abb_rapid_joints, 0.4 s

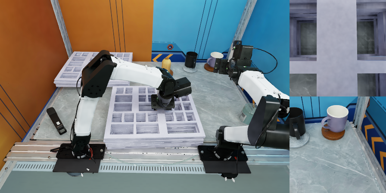R joints -8 55 43 -12 6 0, 334 -369 242, 89 -23 -39, -23 -97 4, 93. L joints -72 111 86 -57 -27 -73, 197 -43 85, 46 3 -89, 5 -100 -1, 32. Camera -385 33 676, 74 0 -67, 1 -100 1
T_ROB_R: MoveAbsJ [-7.8,54.7,42.8,-11.5,6.3,0.0], vmax, fine, tool0;
T_ROB_R: g_MoveTo 93.0;
T_ROB_L: MoveAbsJ [-71.6,110.7,85.9,-57.2,-26.6,-72.6], vmax, fine, tool0;
T_ROB_L: g_MoveTo 32.1;

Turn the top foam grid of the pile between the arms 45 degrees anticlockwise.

T_ROB_L: MoveAbsJ [-70.9,112.0,92.6,-65.3,-27.1,-78.4], vmax, fine, tool0;
T_ROB_L: g_MoveTo 0.0;
